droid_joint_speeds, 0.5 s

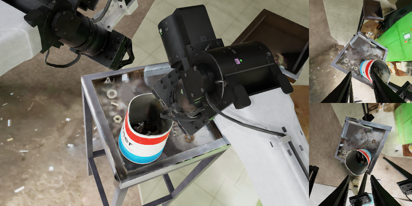R joints 37 91 100 -79 12 70, 293 -56 262, 41 4 -91, -52 -81 -27, 49. L joints -14 88 87 -50 17 -1, 384 83 255, 51 -43 -75, -40 -89 23, 47. Camera -3 -3 694, 56 -2 -83, 23 -96 18

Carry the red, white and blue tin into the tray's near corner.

[0.00, -0.01, -0.01, 0.01, 0.00, 0.00, 0.49, 0.00, 0.00, 0.00, 0.00, 0.00, 0.00, 0.49]
